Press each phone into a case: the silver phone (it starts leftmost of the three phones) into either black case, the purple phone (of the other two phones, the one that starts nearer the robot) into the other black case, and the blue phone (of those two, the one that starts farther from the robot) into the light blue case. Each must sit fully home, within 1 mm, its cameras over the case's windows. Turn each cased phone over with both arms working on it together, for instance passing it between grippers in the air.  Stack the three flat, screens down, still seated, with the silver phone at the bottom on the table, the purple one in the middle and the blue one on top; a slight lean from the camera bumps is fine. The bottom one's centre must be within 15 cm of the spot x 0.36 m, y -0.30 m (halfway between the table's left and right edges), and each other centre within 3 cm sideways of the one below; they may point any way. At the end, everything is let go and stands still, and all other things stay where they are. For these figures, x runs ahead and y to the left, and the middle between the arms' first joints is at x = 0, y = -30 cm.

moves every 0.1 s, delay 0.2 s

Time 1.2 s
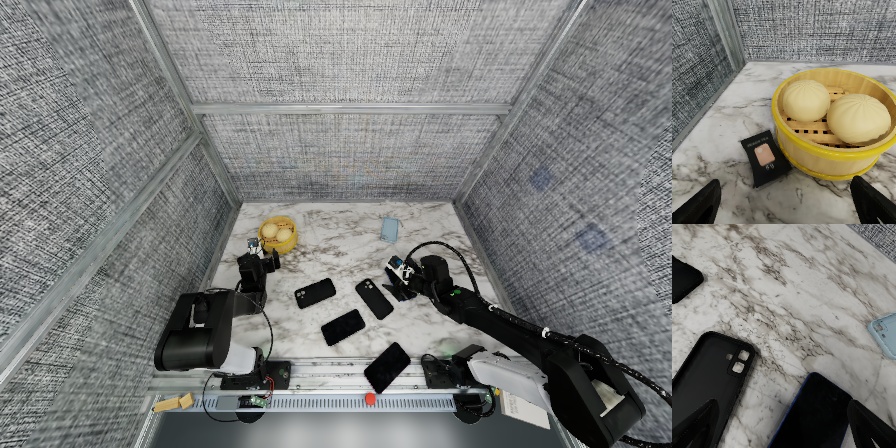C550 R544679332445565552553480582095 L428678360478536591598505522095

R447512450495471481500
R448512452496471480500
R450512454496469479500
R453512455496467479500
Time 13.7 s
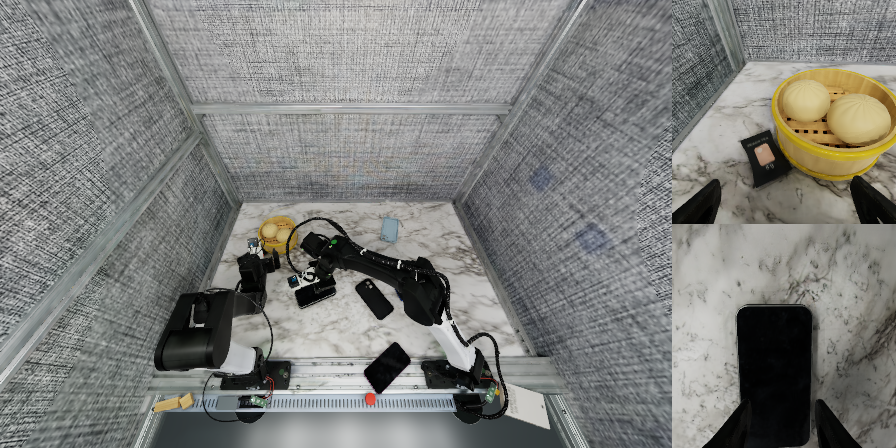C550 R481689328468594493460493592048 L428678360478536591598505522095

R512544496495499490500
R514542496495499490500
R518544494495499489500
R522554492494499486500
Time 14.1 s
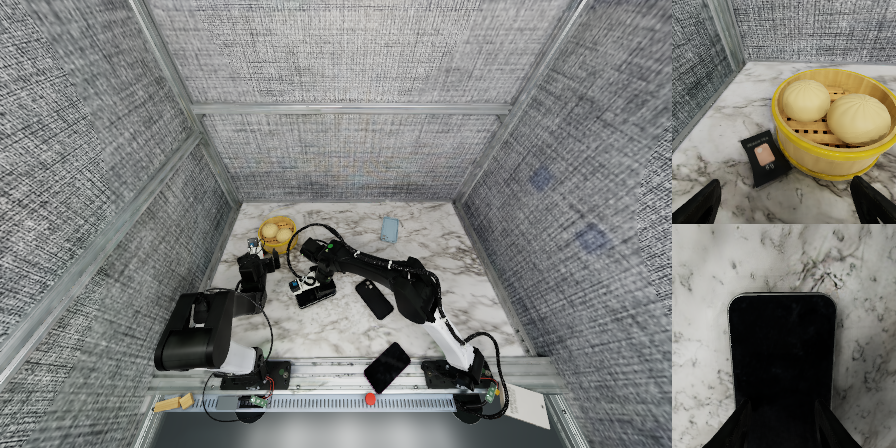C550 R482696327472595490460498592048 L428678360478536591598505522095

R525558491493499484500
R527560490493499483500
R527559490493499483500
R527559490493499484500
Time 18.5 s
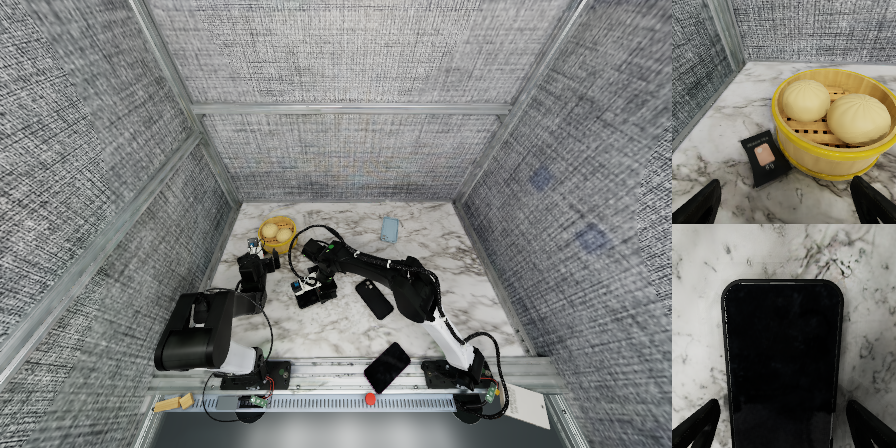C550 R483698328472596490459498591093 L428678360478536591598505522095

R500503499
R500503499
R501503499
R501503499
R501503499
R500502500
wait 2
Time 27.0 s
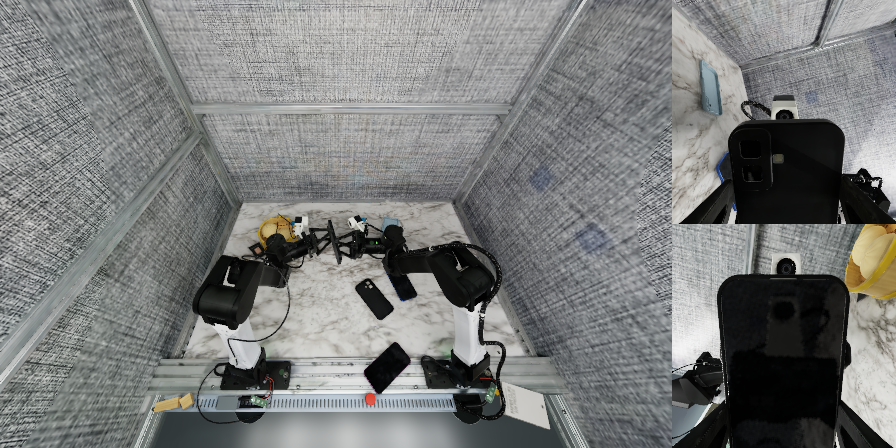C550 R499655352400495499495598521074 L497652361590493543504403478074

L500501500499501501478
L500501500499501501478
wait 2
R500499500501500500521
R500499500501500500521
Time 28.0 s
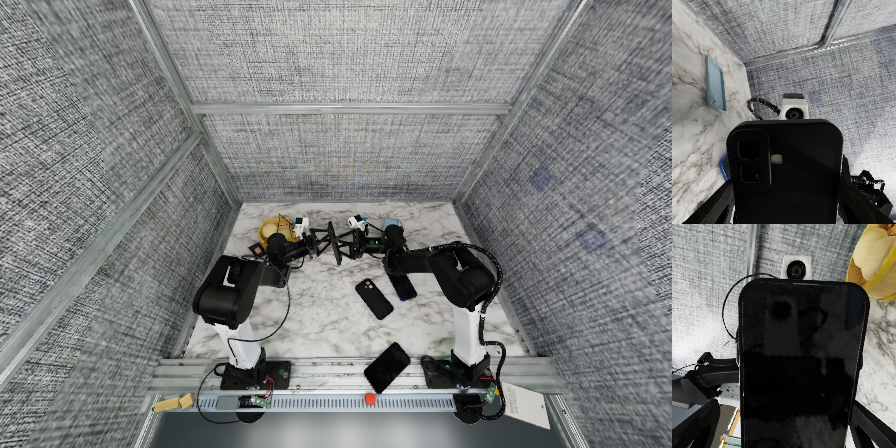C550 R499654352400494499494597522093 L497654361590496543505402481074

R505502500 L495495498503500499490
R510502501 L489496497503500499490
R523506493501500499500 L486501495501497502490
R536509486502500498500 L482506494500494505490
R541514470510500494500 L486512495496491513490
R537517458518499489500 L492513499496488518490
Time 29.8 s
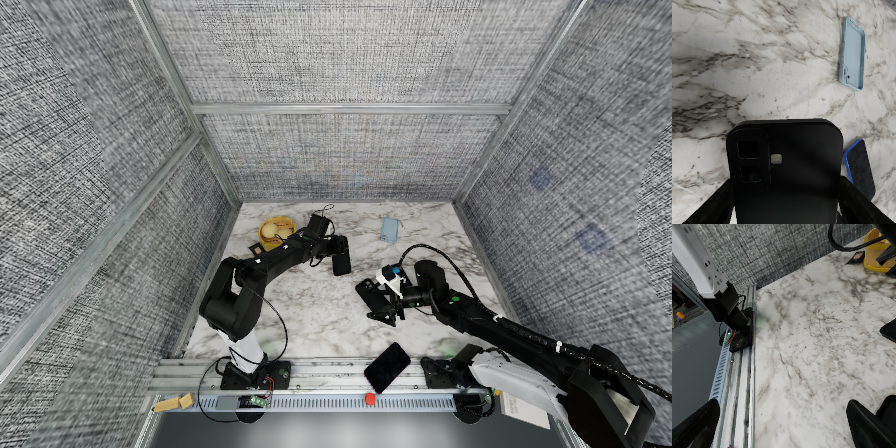C550 R525665298410543498511526596093 L506681363541584537591459491074

R526556445518477468500 L488530490491515536490
R526552450518477468500 L486527489492513531490
R526549458518476469500 L485522490493509523490
R525544464519475469500 L485518492495505516490
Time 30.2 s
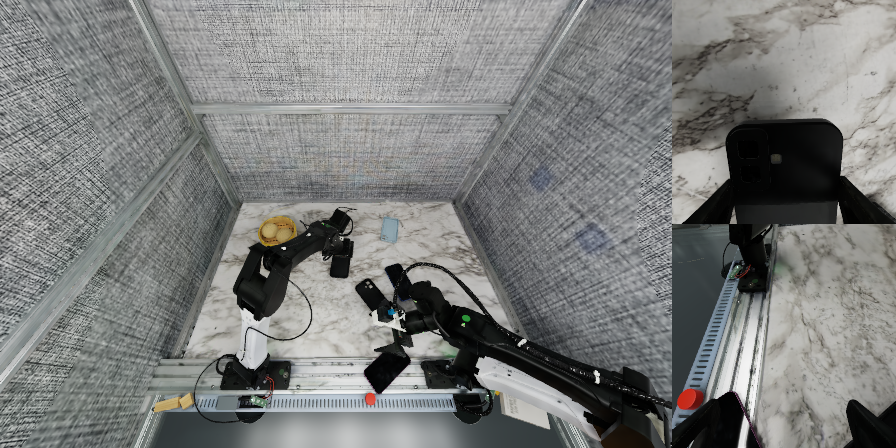C550 R528674281423564492487498599093 L507689363519595526596487477074

R523536474518476472500 L487512493497502511490
R519528480518476475500 L491508495498501507490
R517525487514479478500 L493506496498500506490
R517523489511481479500 L494506496498499505490
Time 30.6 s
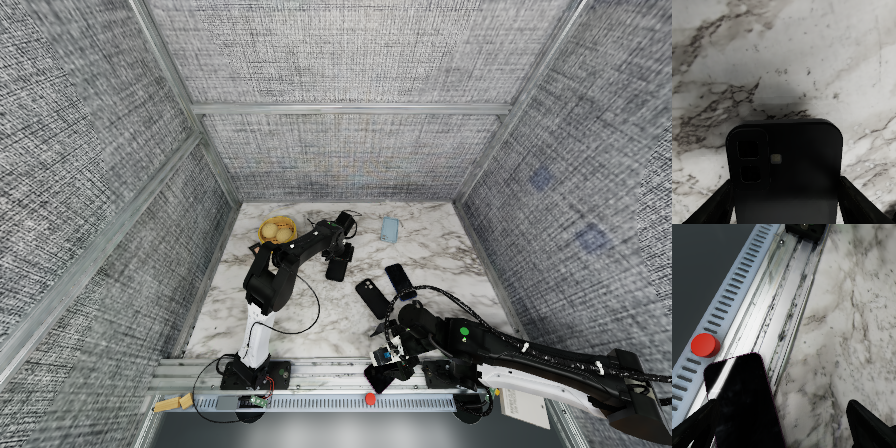C550 R531681272440579491459480589093 L505692362513596523596493474074

R516521492506487483500 L494506496498499505490
R515519492503492486500 L494505497498499505490
R514516493499496489500 L495505497499499504490
R513514493497498490500 L497502498499499503490
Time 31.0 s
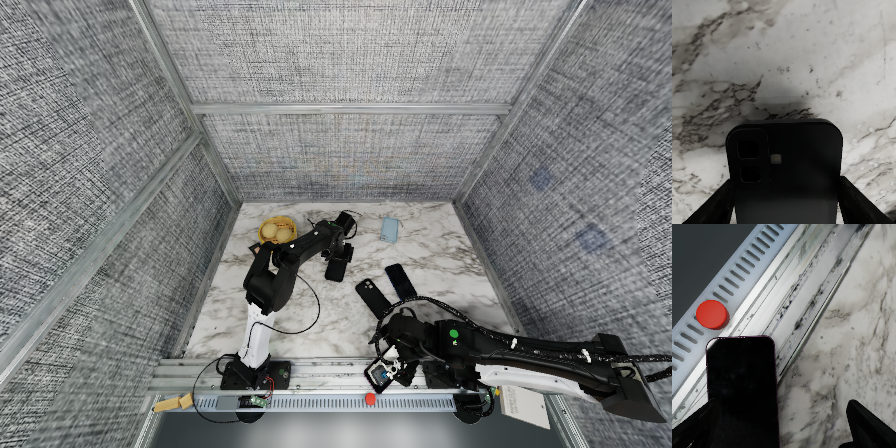C550 R532684271449586493446475580093 L504693362511597523596495474074

R513514493496500490500 L498501498
R513513493495500491500
R512513492495500491500
R511511493495500492500
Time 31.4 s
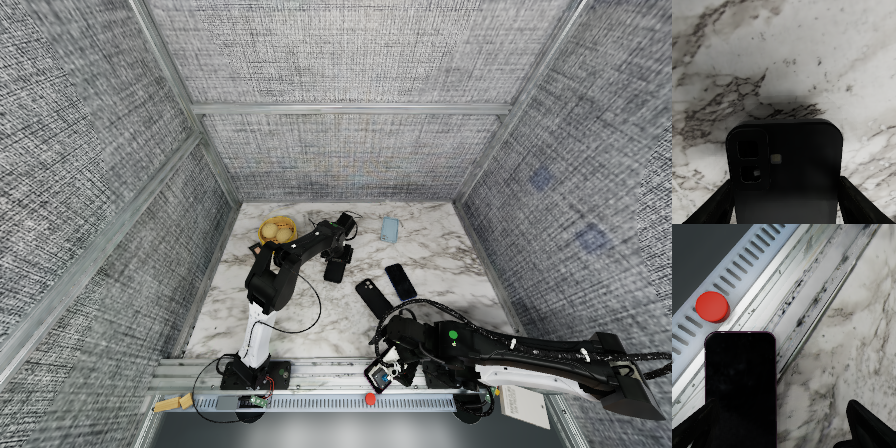C550 R533685271451587493444474579093 L503693361509597522596497474074

R508507494496500495500
R504503495497500498500
R501501496
R500500497
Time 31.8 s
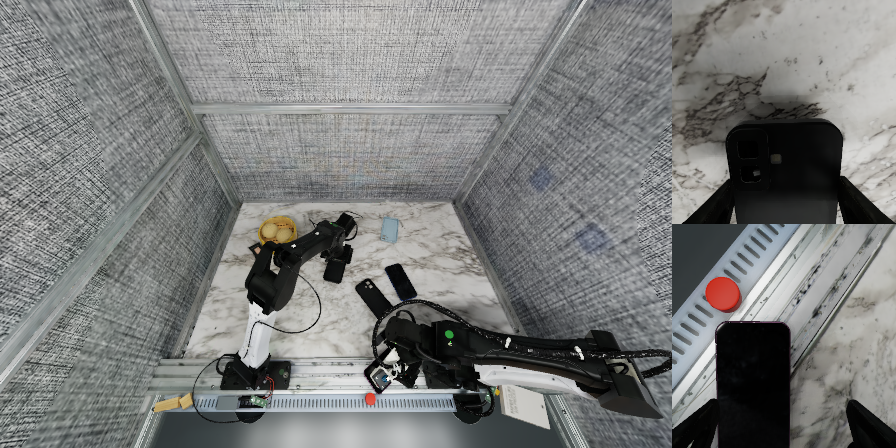C550 R535687270457590491443480579093 L503693361509597522597497474074

R500500498
hold
hold
hold
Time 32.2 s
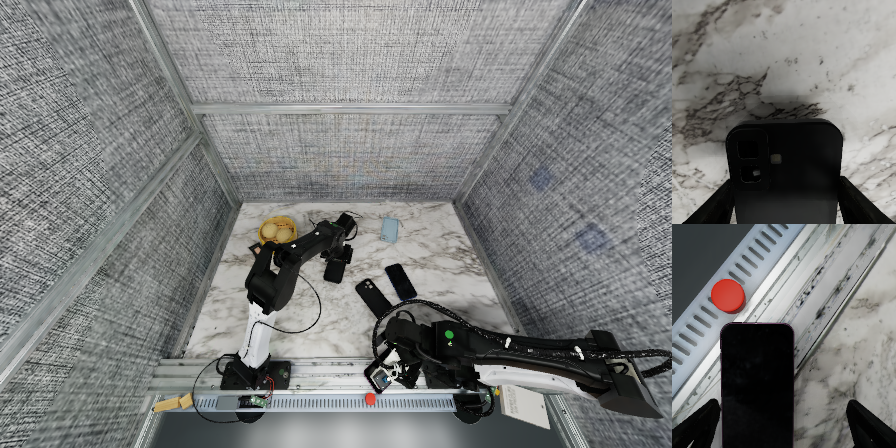C550 R535687270457589490442481580093 L503693361509597522597497474074

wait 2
R499501499500501499500 L501502502
R498502498 L501505503500502500490
R500513496498501493500 L501509502499502501490
R502524496497501486500 L500511501499502501490
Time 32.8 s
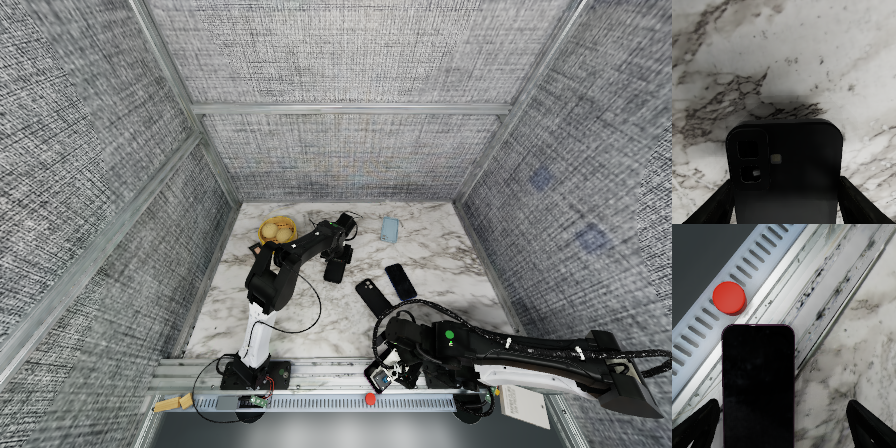C550 R535687269456589489443482580093 L503694361508597521597498474074

R505529497497501484500 L500511501499501501490
R506527498497501485500 L500510501499501501490
R502514501499501491500 L500509501499501501490
R500508502500500495500 L500508501499501501490
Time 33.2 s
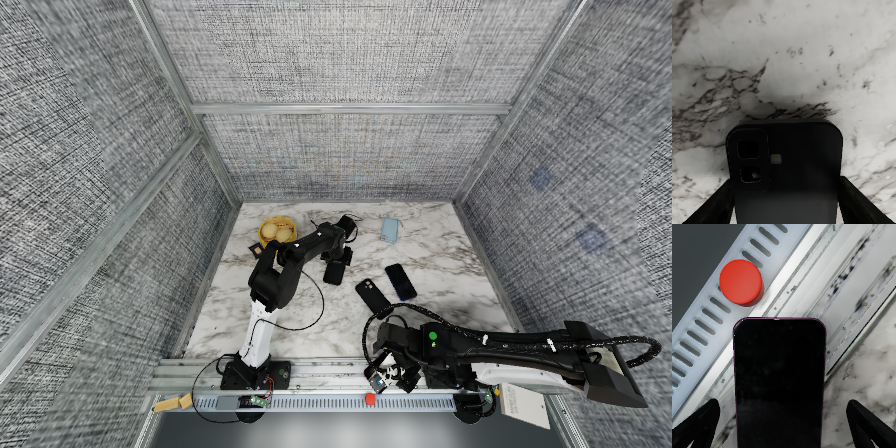C550 R539697267473595484441497581093 L503698360507598519597498475074

R498503502 L500508500
R496500503 L500508500
R496499503 L500506501499501500521
R496499503 L500504501500501500521
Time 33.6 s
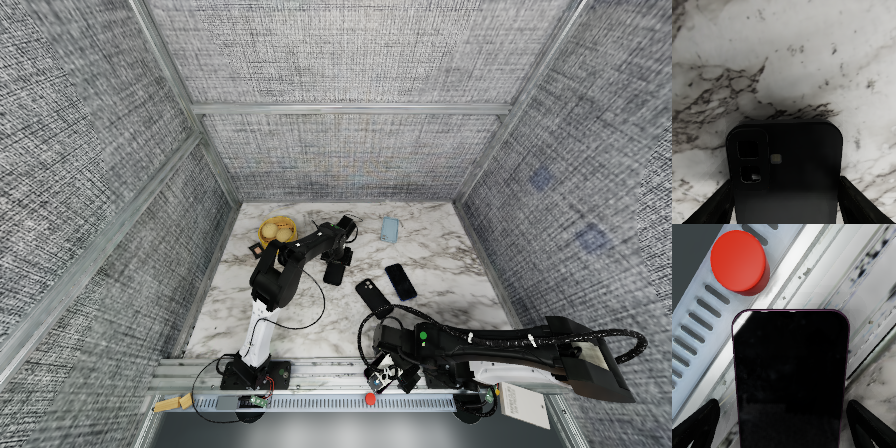C550 R540699266478596483441501581093 L503698360506598518597499475074

R496499503 L500502501500501500517
R496499503 L500500501
R497499502 L500495501
R498499502 L500489501
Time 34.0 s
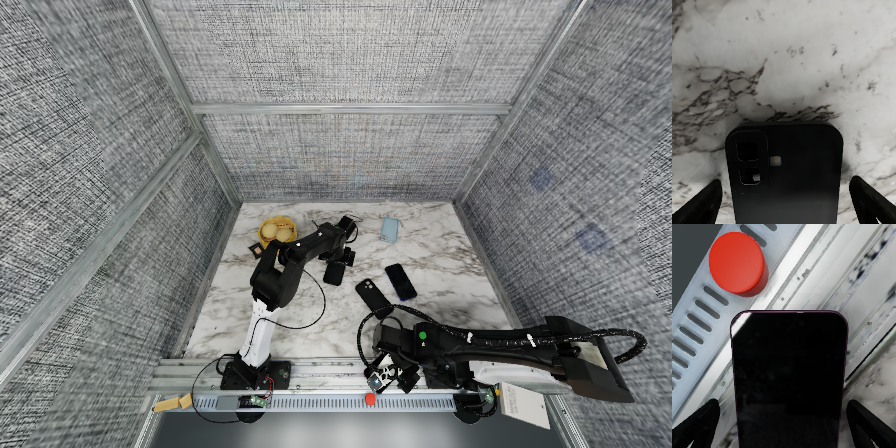C550 R539699267478596483441501581093 L503698361506598519597498475093

L498475498500501499500
L494465494500500498500
L492457492502493486500
L494449492506487474500
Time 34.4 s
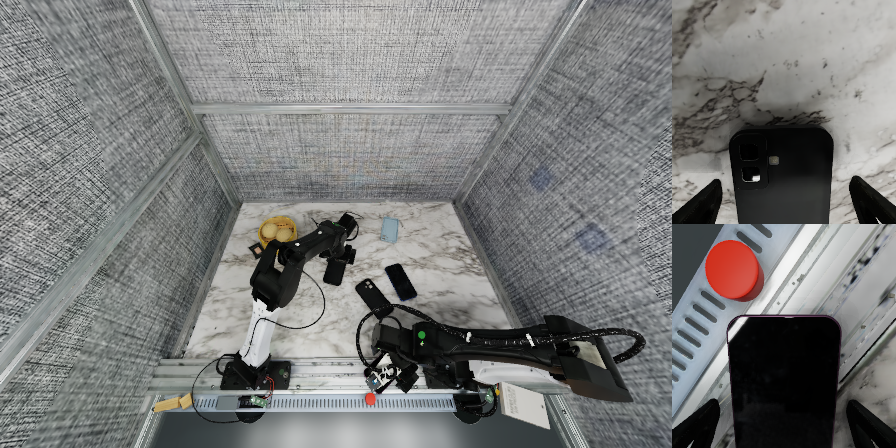C550 R538698267477596483441500581093 L503695361507598519597498475093

L494447492509483463500
L496450497510481457500
L501451500511483453500
L506449502512486450500
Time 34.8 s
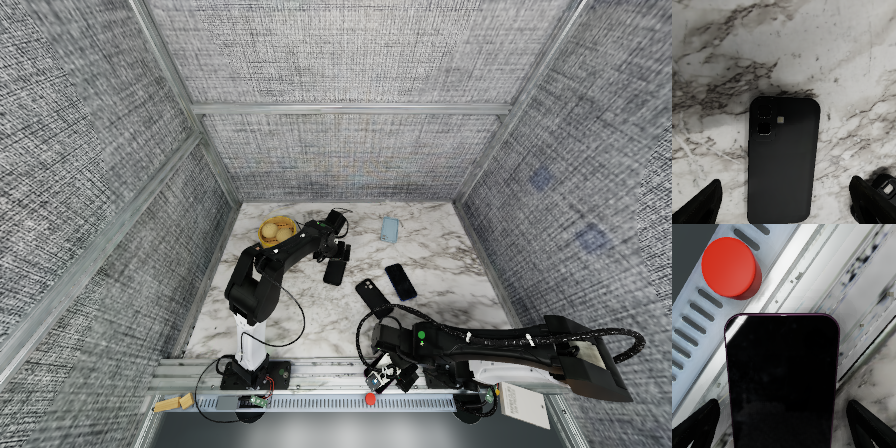C550 R538699267477596484442500581093 L498682357527592528596476489093

L507444501513490448500
L507438501514493447500
L506434500516499447500
L505431498518504447500
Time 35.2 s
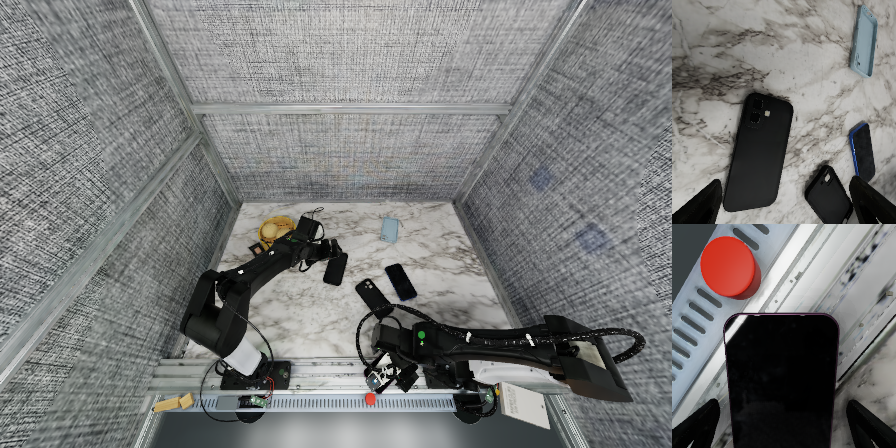C550 R538699267477596484441500581093 L495671354560567543574433502093

L505431496520510450500
L504431493521514454500
L504435491523518461500
L503441489523521468500
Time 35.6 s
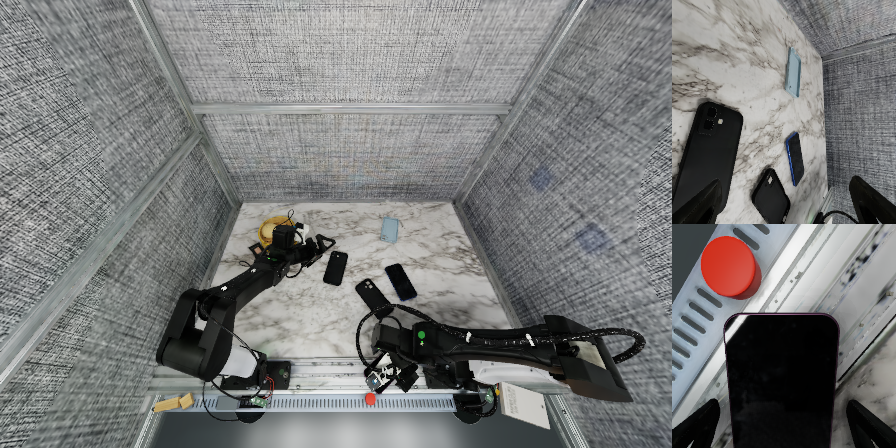C550 R538699267477596484441500581093 L494659355582530549537407494093

L503456487520521476500
L502466485518519483500
L501473484516516489500
L500479484514512493500
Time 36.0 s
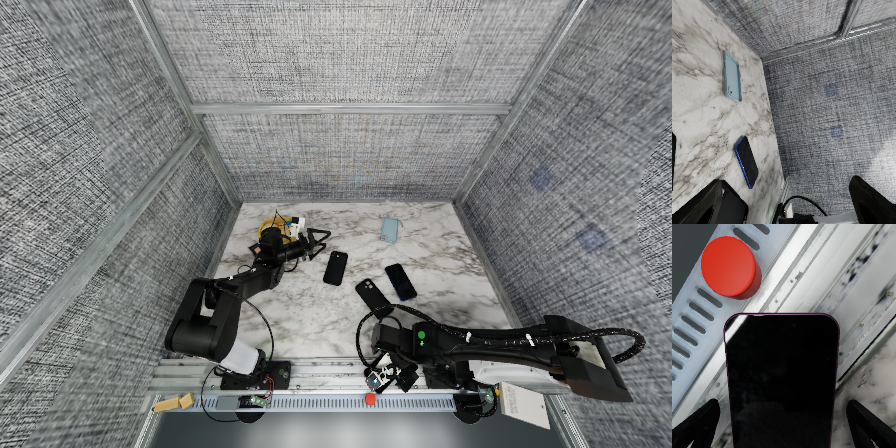C550 R538699267477596484441500581093 L494649355592503539512403479093

L499484487511509496500
L498489490509506498500
L497493492507504499500
L497496494506502499500
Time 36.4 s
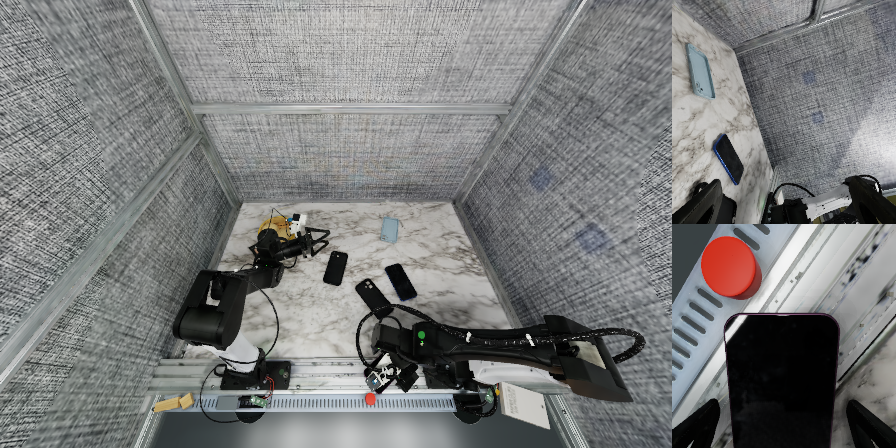C550 R538699267477596484441500581093 L495645353595497532506404472093

L497497495505502499500
L497499496504501500500
L498501496
L499501497
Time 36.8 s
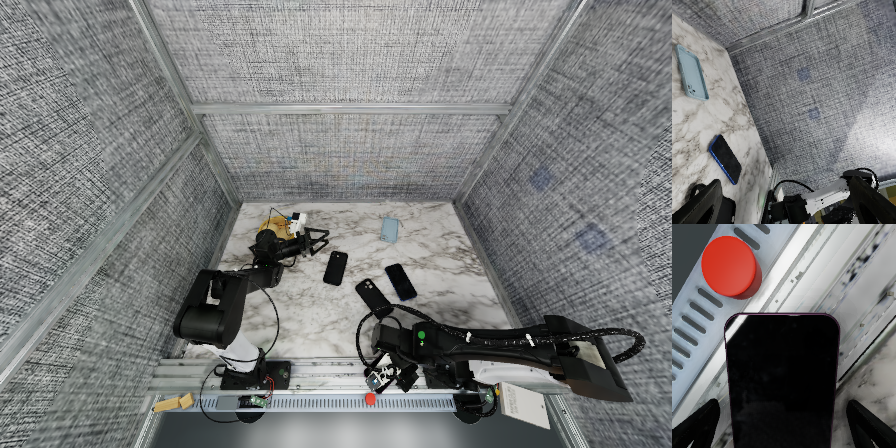C550 R539699267477596484441500581093 L494644352595494530505405468093

hold
hold
hold
hold
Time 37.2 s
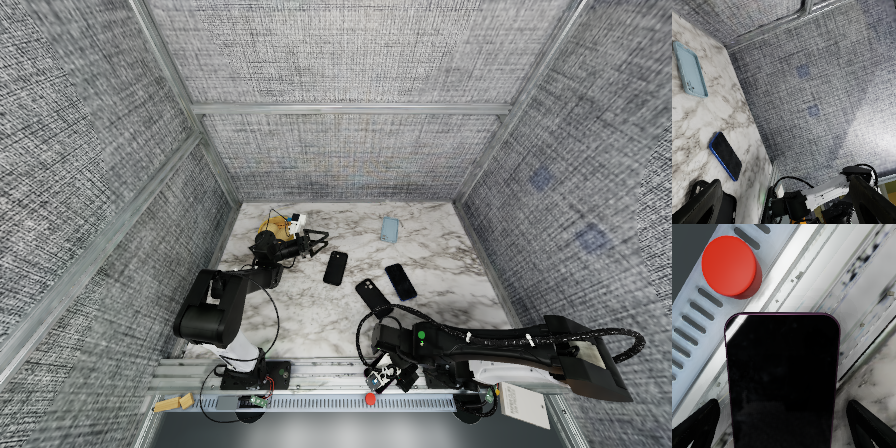C550 R539699267477596484441500581093 L494645351596495529505405468093

R500500500500500500460
R500500500500500500460
R500500500500500500476
R500500500500500500481
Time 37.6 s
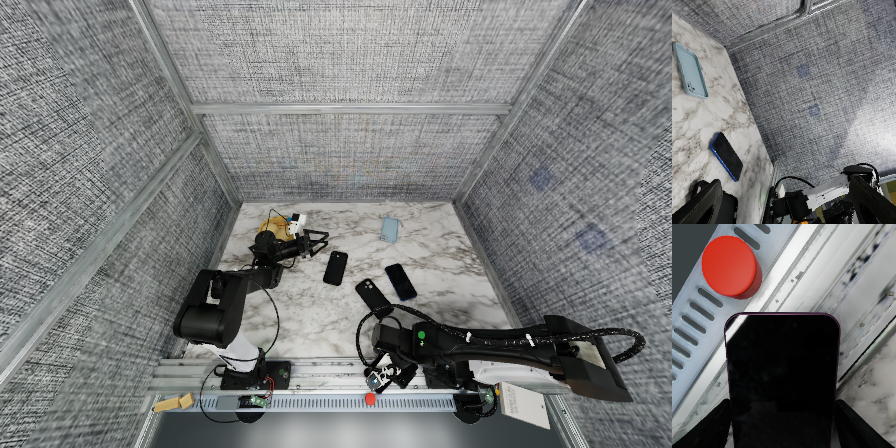C550 R539699267478596484441500581071 L494645351596495529505406467093

R500500500500500500481
R500500500500500500481
R500495500
R500489500
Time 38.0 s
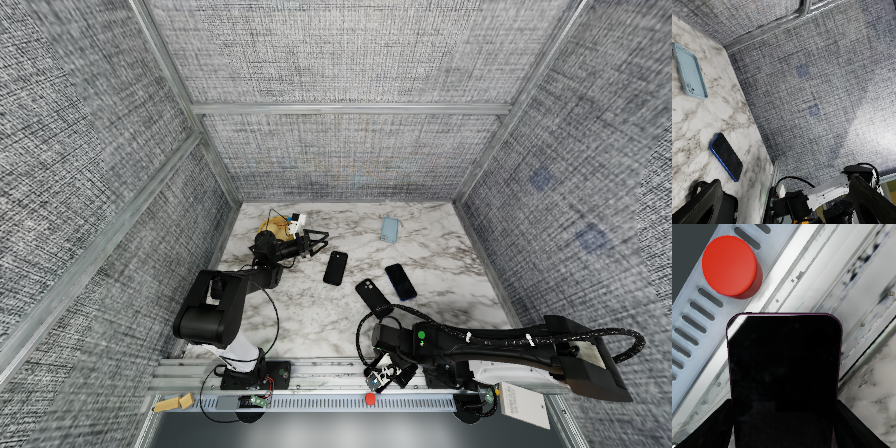C550 R539699267478596484441500581071 L494644351596494529505406466093

R500474504500504500490
R499460508501507501490
R499449519501521502490
R503447528500533501490
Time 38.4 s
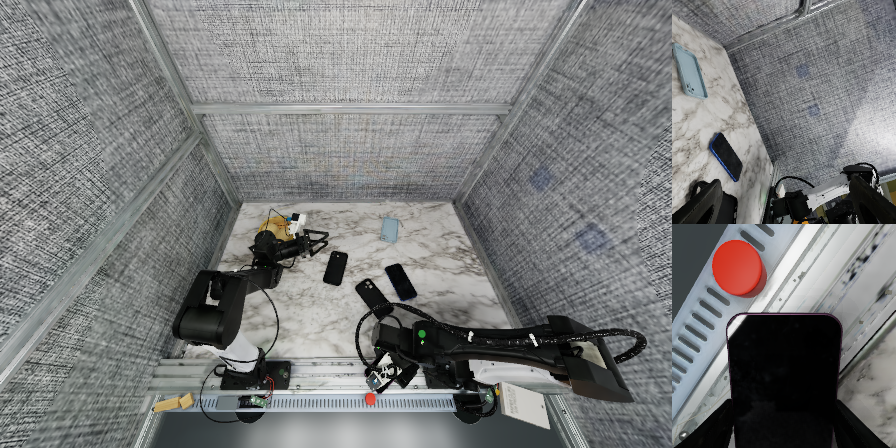C550 R538693267478596484442500581071 L494644351596495529505406467093

R509457540499543499490
R511466546498547497490
R511477553498549497490
R509483557498549499490
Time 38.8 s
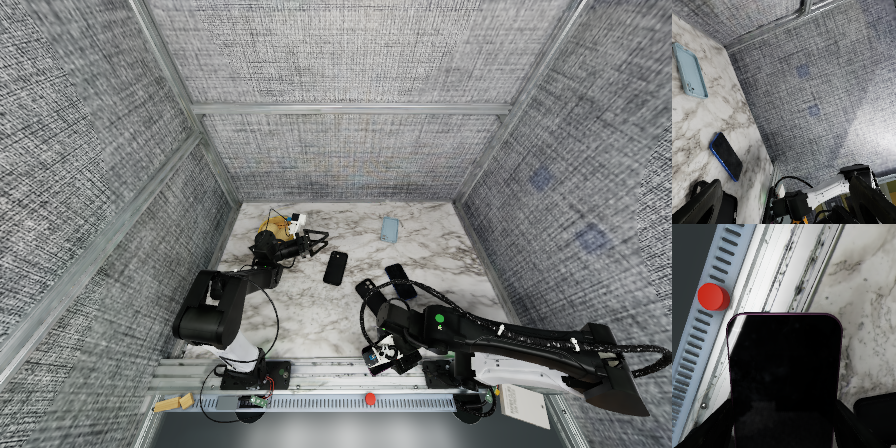C550 R538677280472596495479498598071 L494644351595495529505406467093

R506492559499549500490
R504498560500548501490
R501505558501548502490
R499509559502549503490
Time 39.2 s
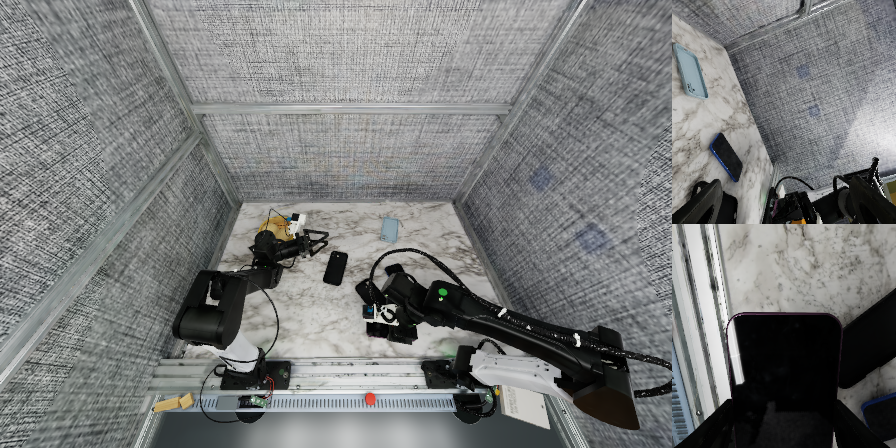C550 R541676297477597505527501596071 L494644351595495530505406467093

R496515553504547504490
R495518547505545505490
R494520537506540506490
R496524529506535505490
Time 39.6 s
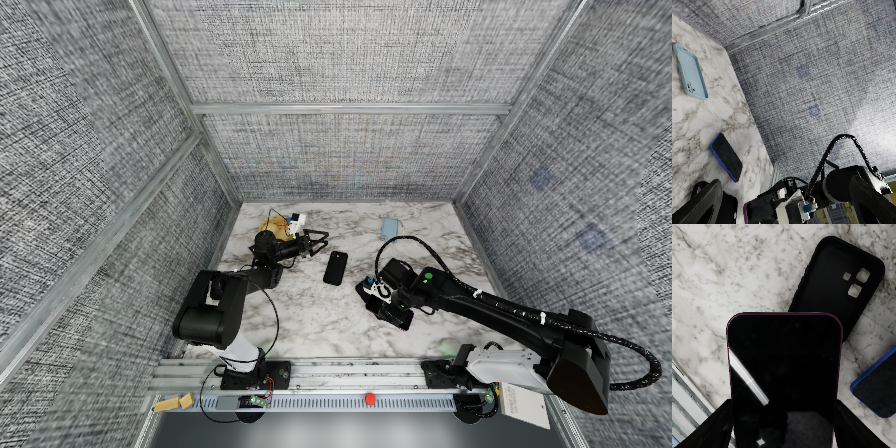C550 R541682310482597514564501577071 L494644351595495530505406467093

R500523520505525504490
R500518516505516503490
R498508513505510504490
R497503512505507504490
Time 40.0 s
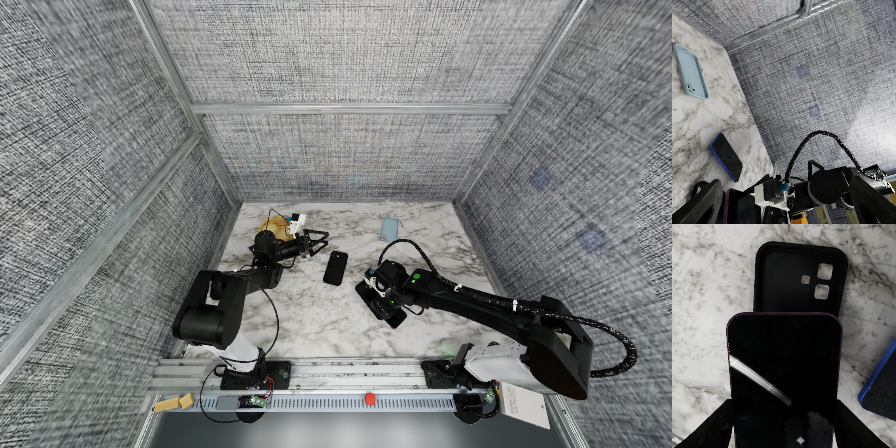C550 R541689313486597518578500562071 L494644351595495530505406467093

R499501510505505503490
R500501508504504502490
R502501507503504501490
R501500507503504501490
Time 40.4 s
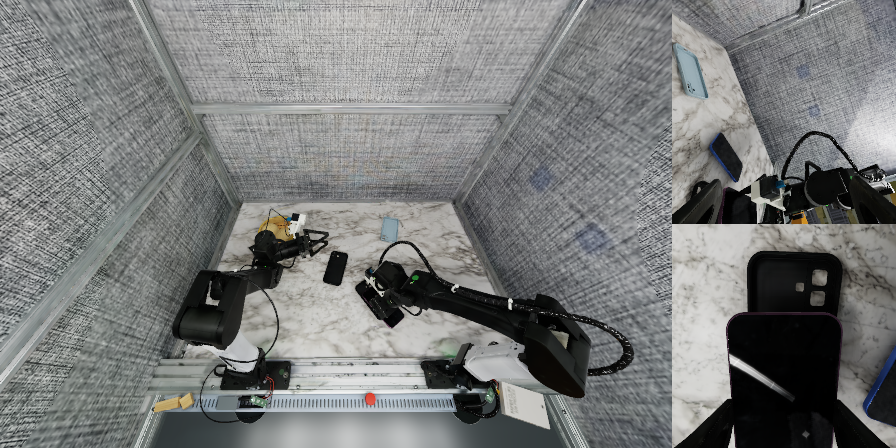C550 R540690314484597520580501560071 L494644351595495530505406467093

R502500506503503501490
R501500505502502501490
R501500503
R500498502
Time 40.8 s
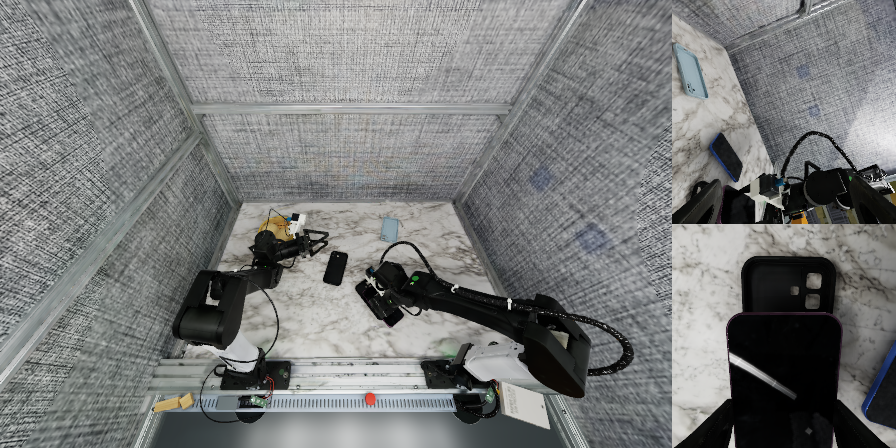C550 R541690315484596522581500558071 L494644351595495530505406467093

R499498501
hold
hold
R497500504
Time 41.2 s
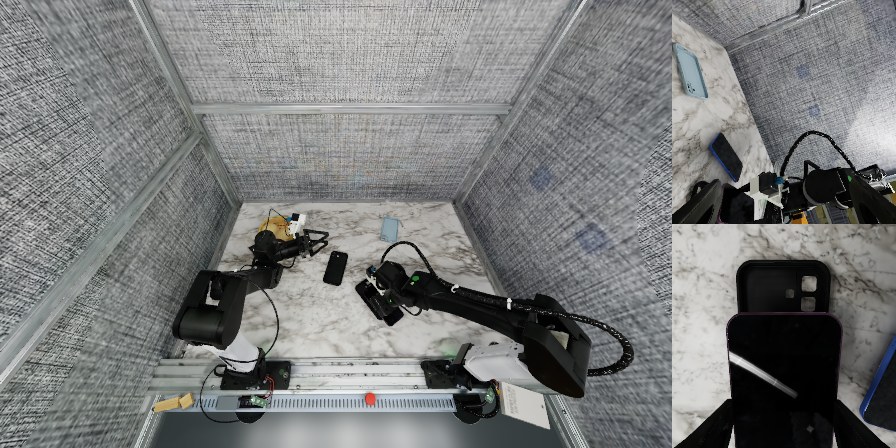C550 R541690316484596523582500557071 L494644351595495530505406467093

R494501509501500501490
R487503519
R480505527502500502490
R478504527503499502490
R480502522504499504490
R486499514503498503490
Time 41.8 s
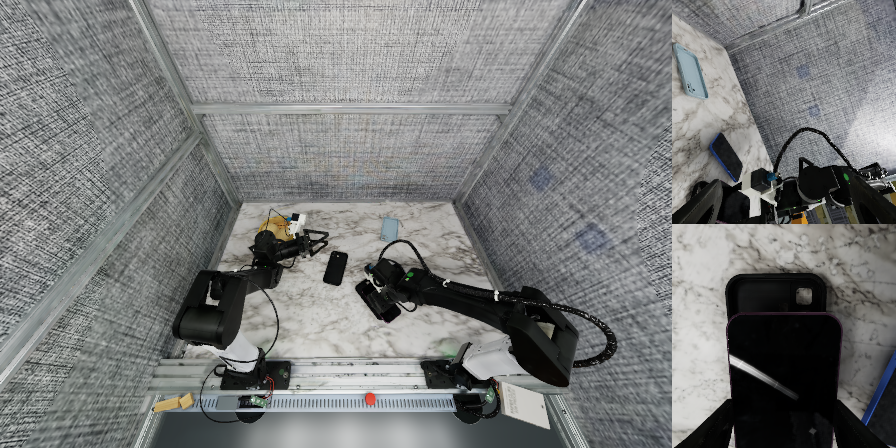C550 R537693322484596523583500555071 L494644351595495530505406467093

R491498509502498502490
R493497507
R493497506
R493497505
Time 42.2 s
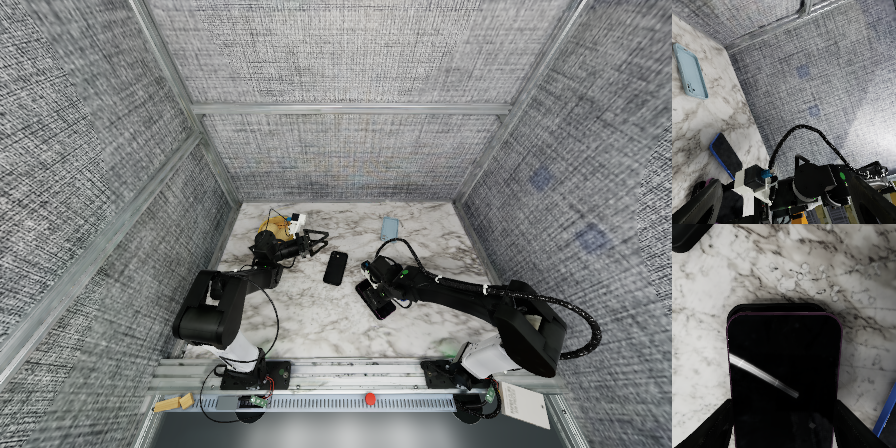C550 R536694323483596524583501555071 L494644351595495530505406467093

R493497505
R494497504
R496498502
R498500500
